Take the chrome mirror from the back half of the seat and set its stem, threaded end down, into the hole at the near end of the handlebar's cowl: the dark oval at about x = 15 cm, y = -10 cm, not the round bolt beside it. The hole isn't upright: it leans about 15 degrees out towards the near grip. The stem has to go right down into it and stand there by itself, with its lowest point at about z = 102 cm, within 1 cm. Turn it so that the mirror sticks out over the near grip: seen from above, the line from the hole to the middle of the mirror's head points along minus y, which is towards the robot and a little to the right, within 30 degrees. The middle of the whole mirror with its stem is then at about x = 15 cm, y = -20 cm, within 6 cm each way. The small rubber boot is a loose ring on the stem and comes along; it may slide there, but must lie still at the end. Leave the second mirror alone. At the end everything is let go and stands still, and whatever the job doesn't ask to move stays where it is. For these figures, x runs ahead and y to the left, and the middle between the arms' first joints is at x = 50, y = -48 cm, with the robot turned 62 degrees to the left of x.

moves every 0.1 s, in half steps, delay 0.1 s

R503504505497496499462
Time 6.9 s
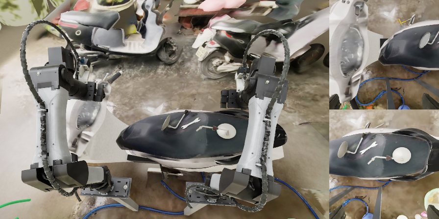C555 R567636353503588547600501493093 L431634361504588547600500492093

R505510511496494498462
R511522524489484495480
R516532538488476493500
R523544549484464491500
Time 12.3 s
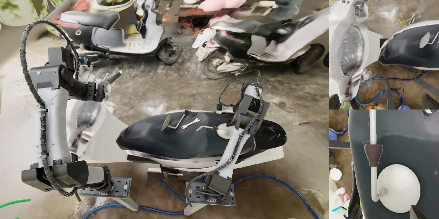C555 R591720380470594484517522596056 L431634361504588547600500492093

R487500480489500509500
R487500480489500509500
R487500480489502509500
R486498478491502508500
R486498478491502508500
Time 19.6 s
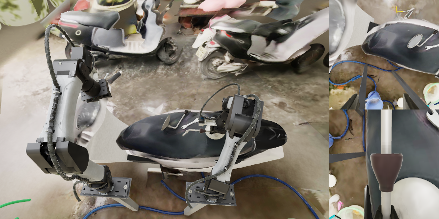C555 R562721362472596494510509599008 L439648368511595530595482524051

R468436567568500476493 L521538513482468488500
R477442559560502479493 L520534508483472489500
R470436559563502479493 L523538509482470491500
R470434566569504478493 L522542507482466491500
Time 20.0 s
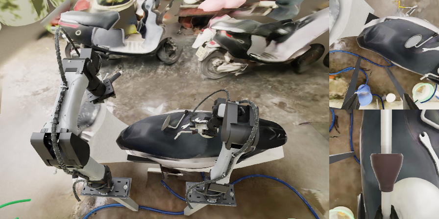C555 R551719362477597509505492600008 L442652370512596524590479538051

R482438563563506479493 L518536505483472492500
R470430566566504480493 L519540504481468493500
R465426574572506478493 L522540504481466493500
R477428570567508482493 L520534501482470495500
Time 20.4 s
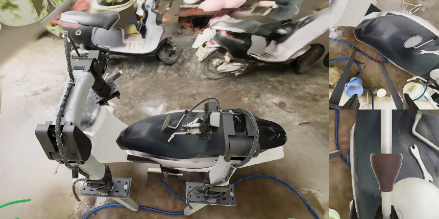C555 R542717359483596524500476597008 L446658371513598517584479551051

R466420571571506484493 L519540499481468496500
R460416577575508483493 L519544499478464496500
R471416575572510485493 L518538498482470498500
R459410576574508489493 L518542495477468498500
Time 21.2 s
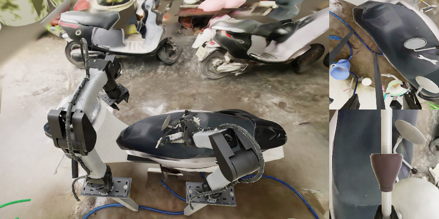C555 R524715357491586551483448584008 L452669372514599505566487574051

R456390578577514499493 L518538488478470503500
R445386573579512503493 L517544486476468504500
R441386571582514503493 L518546483476464507500
R454396564573516504493 L515538483479470504500
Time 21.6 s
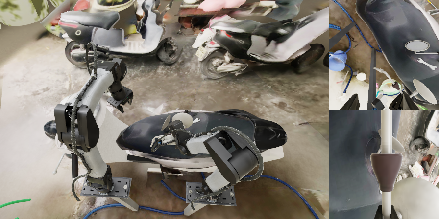C555 R514711358493574567474433570008 L456674372513599499555493583051

R444392557575514508493 L517542479477468508500
R441382559579514510493 L517544479475464509500
R452386558573516512493 L514538478477470508500
R441382552574512513493 L513540477478470510500
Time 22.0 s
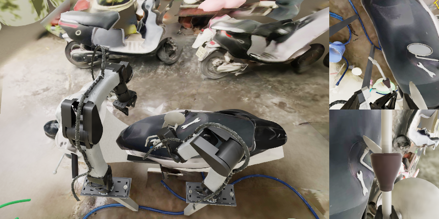C555 R503711358493561579464425555008 L460680371512599493543502590051

R439374553575514515493 L509536477478470510500
R447374550572516517493 L506532477481474511500
R443370548569514521493 L504528478482478509500
R451366549566516526493 L501520480484482508500
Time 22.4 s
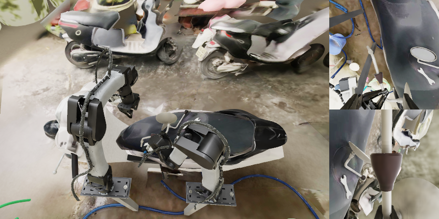C555 R495709358491547588456419539008 L462684370510599488533508594051

R456372546561516527493 L498516479486486507500
R466378539554516527493 L498516479486490507500
R474382537551516529493 L497512481487492506500
R479388533546518529493 L497510481489494505500
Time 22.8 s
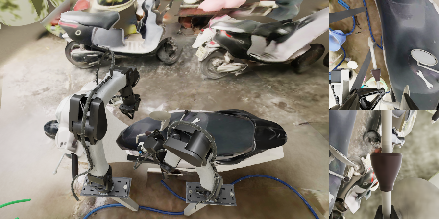C555 R489706360490535593453416527008 L462685370510599487528510595051

R482392531542518530493 L495510482489496505500
R484394530540516531493 L495510482489498505500
R487396528537516530493 L494508480489498505500
R489400527537516530493 L494508480489498505500
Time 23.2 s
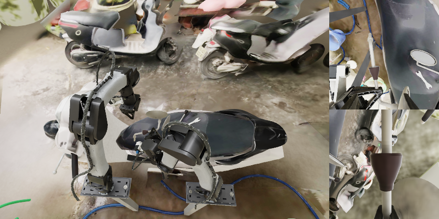C555 R485704360489529595452415520008 L462685370510599487527510596051

R489402527534516530493 L494508480489498505500
R493404526533516531493 L494508480489498505500
R501404526529518533493 L494508480489498505500
R504406524528518534493 L494508480489498505500
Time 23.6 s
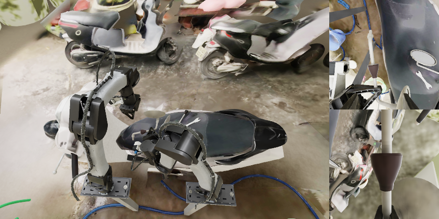C555 R483703360488525596451415516008 L462685370510599487527510596051

R506410523527518533493 L495506482491498504500
R504412524525516534493 L496504486493500504500
R504412524525516534493 L496500491
R504414524525516534493 L497500492
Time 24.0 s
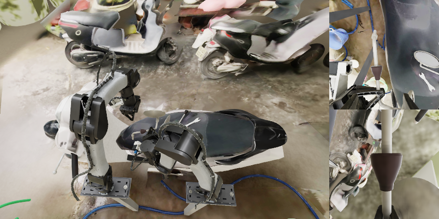C555 R483702360488524596451414516008 L462686369509598484526513596051

R504414524525516534493 L496500493
R506414523525516534493 L496500493
R507414524524516532493 L494500494
R506414523524516532493 L494500494
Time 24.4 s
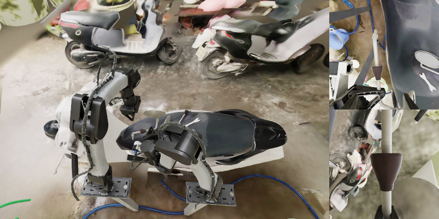C555 R483702360488524596451414515008 L462686368509598484527513595051

R506414523524516532493 L496500493
R507414524524516532493 L496500493
R507414524524516532493 L494500494
R506414523524516532493 L494500494
R506414523524516532493 L494500494
R507414524523516535493 L496500493
R507414524523516535493 L496500493
R506414523522516533493 L497500495
R506414523523516535493 L497500495
R506414523523516535493 L497500495
R507414524523516535493 L497500495
R507414524523516535493 L497500495
R506414523523516535493 L497500495
R506414523523516535493 L497500495
R507414524523516535493 L498500497
R506414523523516535493
R506414523523516535493
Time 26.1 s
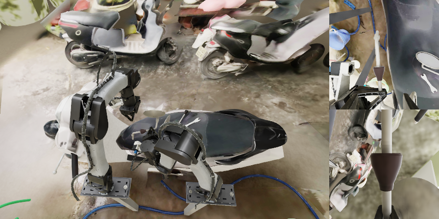C555 R483702360488524596451414515008 L462686368508598483527515595051

R507414524523516535493
R507414524523516535493
R507414524523516535493 L499510498
R507414524523516535493 L501520497
R507414524523516535493 L499540496501498497500
R504418521522516533493 L501554502
R501424516520512530493 L503562505507498496500
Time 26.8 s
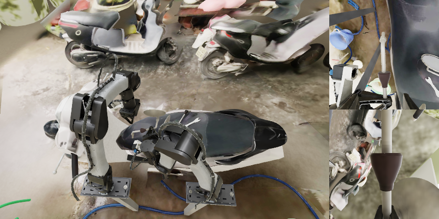C555 R483699361490521597454412514008 L461692364506597479526519595051

R501438512517508525493 L506556513508498494500
R501452509513506520493 L508542519510498493500
R500458507512504518493 L509536521510498493500
R498460508511502517493 L510530515510500493500
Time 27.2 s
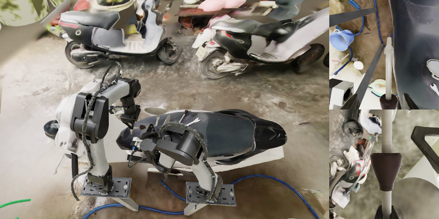C555 R483696362492518598457410513008 L461700364506598479526519595051

R498460508509502518493 L511528512508500494500
R498462508511502517493 L509524511507500496500
R498462508511502517493 L509520513507498496500
R497462507511502517493 L509520511507498496500
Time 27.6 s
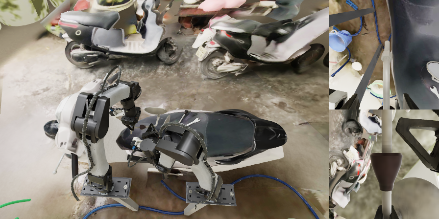C555 R483696362492517598458410512008 L461704364507598480526517595051

R497464507510502515493 L508518509504498495500
R498464508510502515493 L508516509504500495500
R498466508510502515493 L508516509504500495500
R497466507510502515493 L508510509504500495460
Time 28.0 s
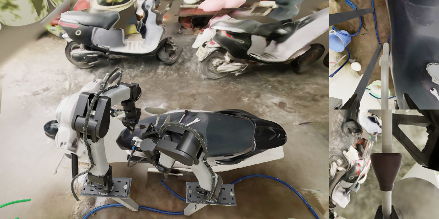C555 R483696362492517598458410512008 L461706363507598480526517595051

R497466507510502515493 L510506508504500495460
R498466508510502515493 L508502509504500495468
R498466508510502515493 L508502504504500495488
R497466507510502515493 L507500500502500496493
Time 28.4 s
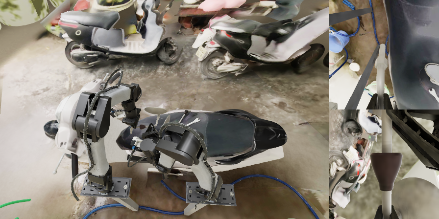C555 R483696362492517598458410512008 L461707364507598482526516595008

R498466508510502515493 L507500500502500496493
R497466507508502516493 L506500501502500496493
R497464507508502516493 L506500501
R497464507510502515493 L506500501
R498464508510502515493 L506500501
R497464507508502516493 L506500501
R497464507508502516493 L506500501
R497464507509502518493 L506498501
R497462507509502518493 L504496502
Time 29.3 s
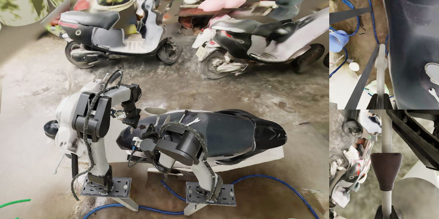C555 R483696362492517598457410513008 L461708364508598482526515595008

R497462507509502518493 L504496502
R497462507509502518493 L504496502
R497462507509502518493 L504496502
R497462507509502518493 L502496503
R497462507509502518493 L502496503
R497462507509502518493 L501496502
R497464507509502518493 L501496502
R497464507509502518493 L501496502
R497466507509502518493 L501496502
R497466507509502518493 L501496502
R496466505509502518493 L501496502500500500519
R497466507509502518493 L501496502500500500519
R497466507508502516493 L501496502500500500515
R499488503504500507493 L499496503
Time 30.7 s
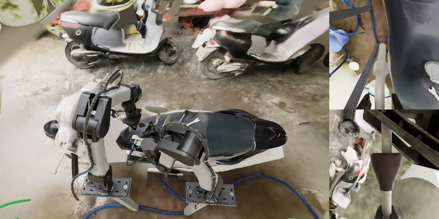C555 R483691363492512599465407509008 L462707364509598482526515595026

R500506500 L498496501
R499514498 L498496501
R501518497496498493493 L498496501
R501520497496498493493 L498496501
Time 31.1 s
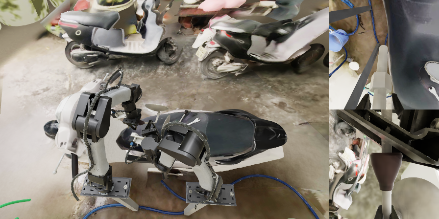C555 R483689363492510599468406507008 L462707364509598482526515595026

R501520497496498493493 L498496501
R501520497497498492493 L498496501
R501520497496498491493 L499496503
R501520497496498491493 L499498503
R501522497496498491493 L499498506
R501520497496498491493 L499498506
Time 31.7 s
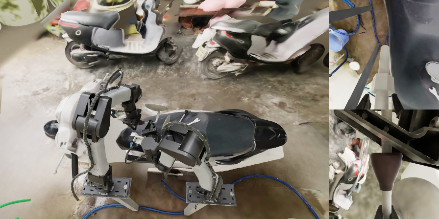C555 R483689363492510599468405507008 L462707364509598482526516595026

R501522497496498491493 L499498506
R501522497496498491493 L501496504
R501522497496498491493 L501498504
R501522497496498491493 L501498504
R501522497496498491493 L501498504
R501520497496498491493 L501498504
R501520497496498491493 L499498506
R501520497496498493493 L499498506
R501520497496498493493 L501498504
R501520497496498493493 L501498504
R501520497496498493493 L501498504
R501520497496498493493 L501498504
R501520497496498493493 L501498504
R501520497496498493493 L501498504
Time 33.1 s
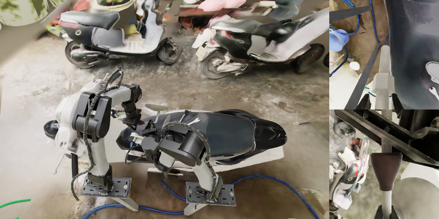C555 R483689363492510599467406507008 L462707364509598482526516595026

R501516497496498493493 L501498504
R501512497 L501498504
R502508499 L501498504
R502504499
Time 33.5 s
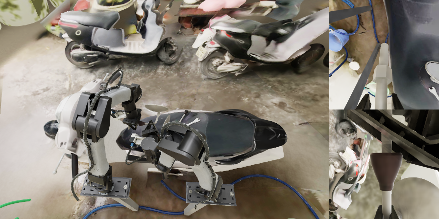C555 R483691363492512599465407508008 L462707364509598482526515595026

R502504499
R502504499
R502504499
hold
L497494502
L495488503501500497500
L493482504
L492480503
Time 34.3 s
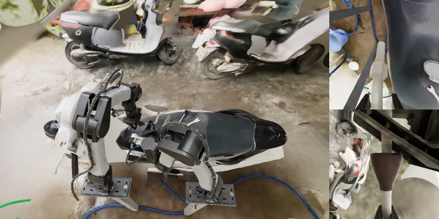C555 R483691363492512599465407509008 L462706365509598483526515596026

L493484500499502496474
L494488499499502496474
L496492498501504497491
L497492499501504497493
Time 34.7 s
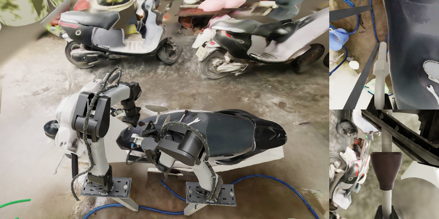C555 R483691363492512599465407509008 L462705365509598482525515595008

L496492501501502497493
L496492501501502497493
L497492499
L497492499
L497492499
L497492499
L497492499
L496492501
L496492501
L497492502
L498492501
L498492501
L497492502
L497492502
L498492501
L498494501
L498494501
L498494501
L498494501
L498494501
L498492501
L498494501
L498494501
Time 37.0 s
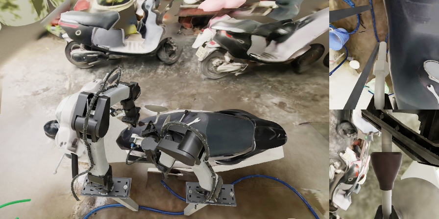C555 R483691363491512599465407509008 L461705365510598481526516595008

L498496501
L498496501
L498496501
L498496501
R502502499500502500540 L498496501
R502502499500502500540 L498496501
R500502500500500500530
R496500501 L507500503
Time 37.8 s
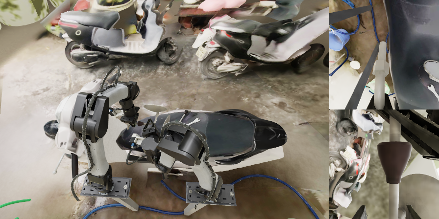C555 R484691363494512599465407509047 L460704365510598481527515595008

R494500502 L509504503
R491500501 L508504502
R491498501 L507504503
R489498502 L507504503
R490498485 L508504502
R492496470 L508504502
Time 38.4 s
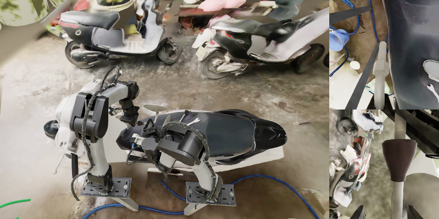C555 R485692363494512599464407509049 L460704365510598482527515595008

R495492443 L503502508
R495482424 L496498515
R495476438503498508500 L496500515
R498476453503500508500 L478492522503504501493
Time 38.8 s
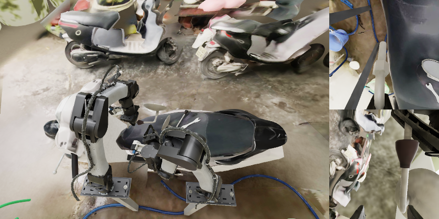C555 R485692352492513599462408509049 L460702367510598484527513595008

R500482461502502506500 L462484523501508502493
R500488471 L445468522506518501493
R493488483 L437458518508524502493
R493490497 L446462505508526502493
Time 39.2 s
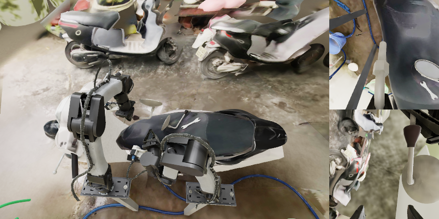C555 R486691348493512599463408509049 L452697371510599487532509594008

R493490500 L447454497511530502493
R490490499 L448446494516536502493
R490490499501498504500 L448448494516534502493
R490490499501496504500 L442448493516536502493
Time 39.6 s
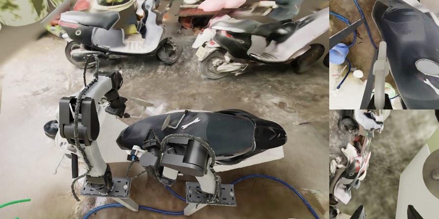C555 R486691348495512599462408509049 L443688371509599493545502589008

R487488499502496506500 L440452492514538503493
R487490499500496507500 L443460495511538502493
R487488499500496507500 L437464492511540505493
R487488499501496504500 L431468491509542506493
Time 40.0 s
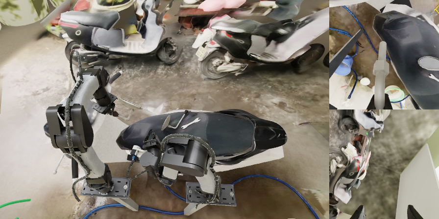C555 R486691348495512599463408509049 L434680370508600499557497582008

R487488499501496504500 L432474488509540506493
R487488499501496504500 L427478488507540507493
R487488499501496504500 L426484487506542508493
R487488499501496504500 L422488487505542511493
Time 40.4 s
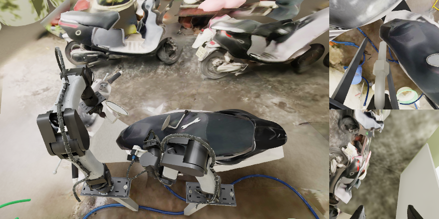C555 R487691348495512599463408510049 L421675366505600502572495569008

R486488500501494504500 L419488487503542512493
R486488500501494504500 L416488486503542512493
R486490500501494504500 L417486488504542514493
R487492499501496504500 L417490481502544513493
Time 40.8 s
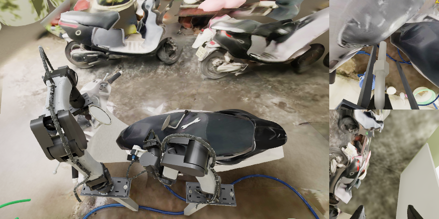C555 R487690348495512599463408509049 L409673363501600504582497558008

R487492499501496504500 L420492474502546513493
R487492499501494504500 L426494475501544512493
R487492499501494504500 L436500461496542512493
R487492499501494504500 L443506451492542510493
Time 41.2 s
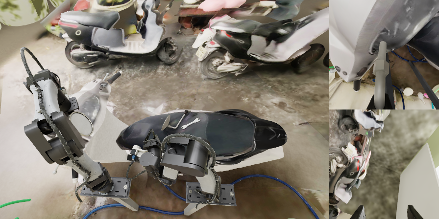C555 R487690348495512599463408509049 L395671357497600505592501540008

R487492499501494504500 L453512445491540508493
R487492499501496504500 L463524431484538506493
R487492499501496504500 L472534422481536503493
R487492499 L474538419481536503493
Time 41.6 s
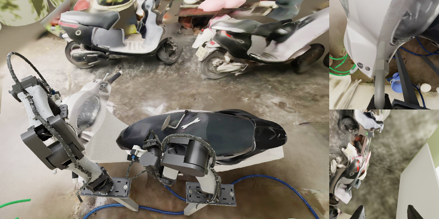C555 R486690348495512599463407509049 L389671346494600502597505523008

R488492501 L480532441483528504493
R488492501 L479530447486526504493
R488492501 L477532455486524504493
R488492501 L476536449485520503493
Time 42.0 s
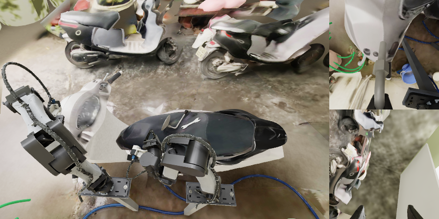C555 R486690348495512599463407509049 L387674337493600497599507512008

R488494501 L477530462488516503493
R488494501 L479530476491512504493
R490494499 L479532483491510504493
R490494499 L480534485491508504493
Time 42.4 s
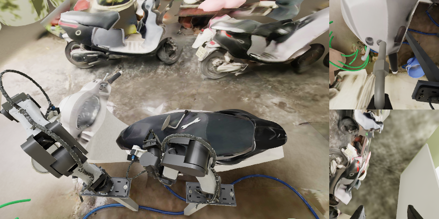C555 R486690348494512599463407509049 L384676330493599493600507503008

R490494499 L482532488492504503493
R491494501 L483532492492502503493
R491494501 L482534495494500502493
R493494500 L482538495494500502493
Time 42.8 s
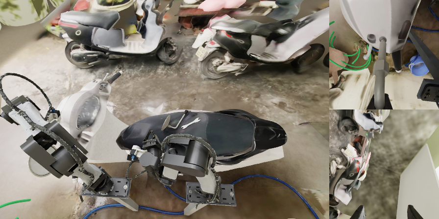C555 R486690347494512599464407509049 L383678329491599492600509501008

R493496500 L485536496493498500493
R493496500 L486536497493498500493
R494496502 L487534499493498500493
R496496501 L489534498493498500493
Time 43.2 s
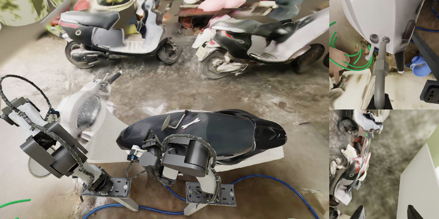C555 R486690347494512599464407509049 L381679329490599492600510500008

R496498501 L491534497492498498493
R496498501 L492532496492498498493
R496498501 L493530497492498498493
R496498501 L493530497492498498493
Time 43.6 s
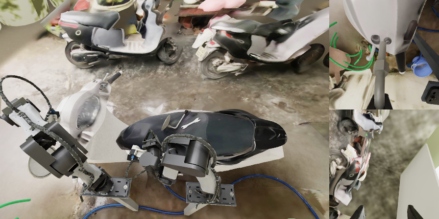C555 R485690348493512599464407509049 L381680328490599492599510500008

R496498501 L493530497492498498493
R496498501 L495530496492498498493
R496498501 L495530496492498498493
R496498501 L495530496493498497493
L494528499493498497493
L494528499493498497493
L494528499493498497493
L494528499493498497493
L494528499493498497493
L494528499493496497493
L494528499493496497493
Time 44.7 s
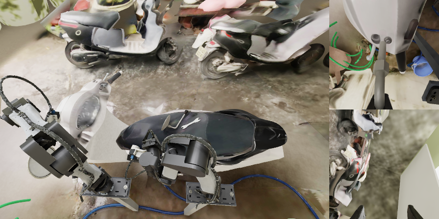C555 R485689348493512599465407509049 L381680328490599491599510500008

L496526498493496497493
L496520498494498499493
L498518497494498499493
L498518497494498499493
L498518497494496499493
L498520497494496499493
L498518497494498499493
L498518497
L496518498
L493522497494496499493
L489524495494496499493
L484528494492498498493
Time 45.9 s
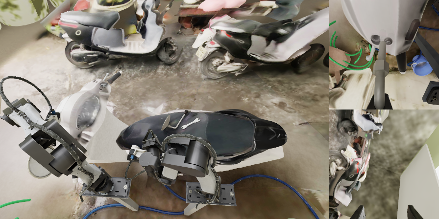C555 R485689348493512599465407509050 L380681328490599491600510500008

L481530493492498498493
L481532493490498499493
L481528496493498500493
L484526498494500502493
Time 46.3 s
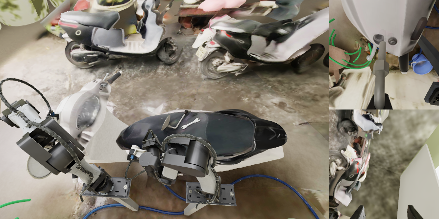C555 R485689348493512599465407509050 L378684328491599488600509500008

L489524498
L493524500
L496526498494498499493
L496526498494498499493
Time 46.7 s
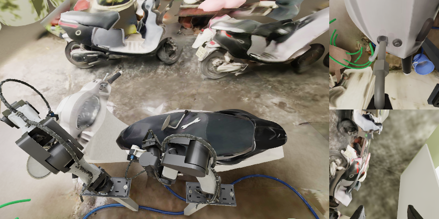C555 R485689348493512599465407509050 L377684328490599489599510500008

L497528499493498497493
L497528499494498499493
L497526499494498499493
L499524498
